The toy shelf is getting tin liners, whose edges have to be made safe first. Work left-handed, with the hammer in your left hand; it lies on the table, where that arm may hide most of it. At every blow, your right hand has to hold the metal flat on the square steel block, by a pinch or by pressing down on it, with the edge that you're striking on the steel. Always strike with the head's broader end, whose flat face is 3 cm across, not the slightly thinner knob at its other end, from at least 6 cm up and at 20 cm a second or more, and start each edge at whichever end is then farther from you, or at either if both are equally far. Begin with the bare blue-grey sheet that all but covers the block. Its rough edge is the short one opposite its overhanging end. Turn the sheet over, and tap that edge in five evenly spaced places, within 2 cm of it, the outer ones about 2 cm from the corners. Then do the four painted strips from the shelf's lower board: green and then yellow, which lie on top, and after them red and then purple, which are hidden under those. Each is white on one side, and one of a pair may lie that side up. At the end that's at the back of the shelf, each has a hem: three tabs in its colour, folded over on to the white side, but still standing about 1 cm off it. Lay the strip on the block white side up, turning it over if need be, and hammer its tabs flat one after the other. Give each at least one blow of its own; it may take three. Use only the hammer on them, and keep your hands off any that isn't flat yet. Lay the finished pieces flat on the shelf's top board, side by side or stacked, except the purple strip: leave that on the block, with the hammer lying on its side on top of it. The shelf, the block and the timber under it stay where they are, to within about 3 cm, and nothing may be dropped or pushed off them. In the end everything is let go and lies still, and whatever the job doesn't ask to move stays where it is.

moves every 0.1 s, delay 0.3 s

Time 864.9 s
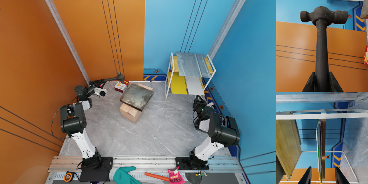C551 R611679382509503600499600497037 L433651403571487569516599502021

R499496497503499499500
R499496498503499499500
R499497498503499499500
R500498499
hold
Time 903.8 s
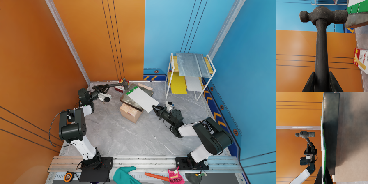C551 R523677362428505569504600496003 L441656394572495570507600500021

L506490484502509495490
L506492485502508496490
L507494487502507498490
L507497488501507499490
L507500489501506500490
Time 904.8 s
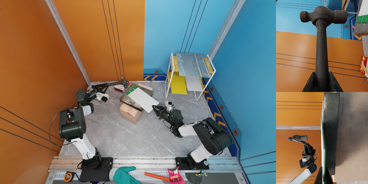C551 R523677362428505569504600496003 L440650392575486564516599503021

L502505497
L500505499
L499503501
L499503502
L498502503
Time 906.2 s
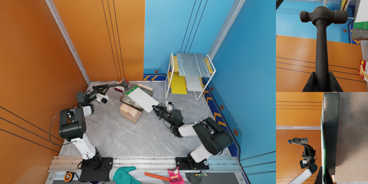C551 R523677362428505569504600496003 L442651389578486561516599502021

hold
hold
hold
hold
L495499508501498501490
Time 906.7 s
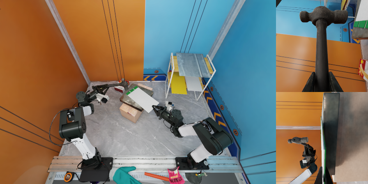C551 R523677362428505569504600496003 L442651390577486562517599502021

L490498517501497501490
L485497526501495500490
L480492532502493501490
L478488532503492501490
L479486530504493501490
R502485498503500503499 L487486519505496502490
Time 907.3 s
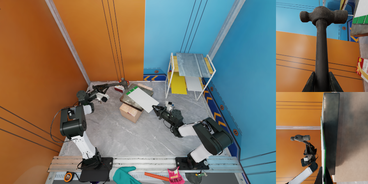C551 R523677362428505569504600496003 L440654394576487564517599499021

R505470497506501505498 L494487509505499502490
R505465496506501506498 L500487501505501503490
R505453498507501507498 L504484498507503504490
R505440501509501509498 L504482497507503504490
R506428504511502510498 L504481497508503504490
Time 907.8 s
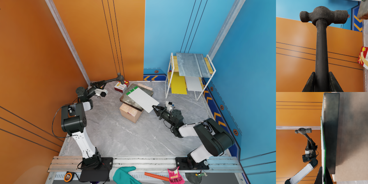C551 R524677362428506570504600496003 L433655404569488571519598498021

R506417508513502511498 L504483497507503504490
R504423508514502511499 L505486496506503503490
R505415509516503513499 L505490495504503503490
R504419508518503514499 L504493495503503502490
R504421508519503514499 L503493496503502501490
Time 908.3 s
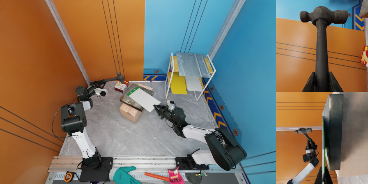C551 R525672360429512569507599490003 L433653404569487571518598500021

R504424507520503515499 L502493497
R504424506521503515499 L501494498
R504424506521503515499 L500496500
R504425506521503515499 L499497500
R504427506521502514499 L499498500
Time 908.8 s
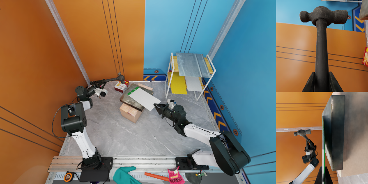C551 R525670361429515569508599487003 L434652403572486568516599503021

R504415505523502514499 L499498500
R501421502523500512499 L499498500
R499433499521499510499 L499498500
R501438499517500508499 L499498500
R502437501515500507499
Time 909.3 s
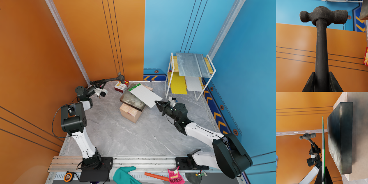C551 R527662364432510572503599489003 L434651403572486568516599503021

R504426503516501508499 L499498500
R504430501517501508499 L500498500
R505430500517501508499
R507434500515502506499
R508430502515503506499
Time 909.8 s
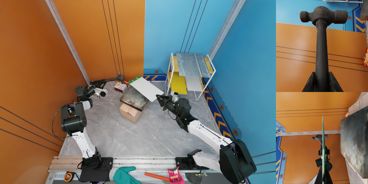C551 R528648366433504574499600494003 L434651403572486568516599503021

R507436500515502506499 L499501501
R514438502516504506499 L499502502
R522441504515507506499 L499502502
R528440508515509505499 L499502501
R521444504516507505499 L499502501
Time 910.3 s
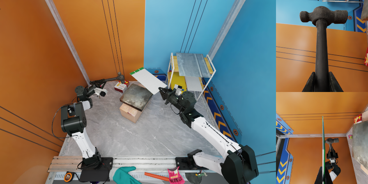C551 R531633368436500577497600497003 L434650403572486568516599504021

R524448503517508505499 L499502501
R528454503516509504499 L500502501
R535459506515511503499 L500502501
R541459508516513503499 L500502500
R540459507517514502499 L500502501
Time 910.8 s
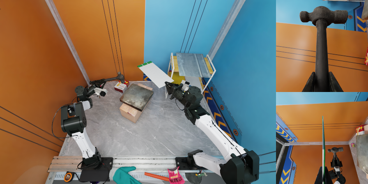C551 R541626373445500584496600497003 L434650403571485569516599504021

R539459506518513502499 L500502500
R538459506518513501499
R538458507518513500499
R538459507518513500499
R538459508518513499499
